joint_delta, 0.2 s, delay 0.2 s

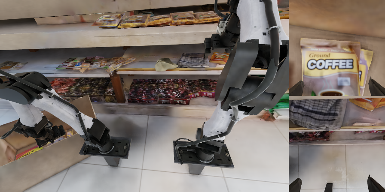R joints -14 78 99 -84 -5 -11, 278 -263 486, 48 -2 -88, -3 -100 1, 92. L joints 87 124 52 2 21 41, 82 587 86, 38 30 -88, 67 -75 3, 90. Camera -264 -36 736, 74 14 -66, 12 -99 -7

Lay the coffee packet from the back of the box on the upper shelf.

R500500500500500500501 L499497493522484481501
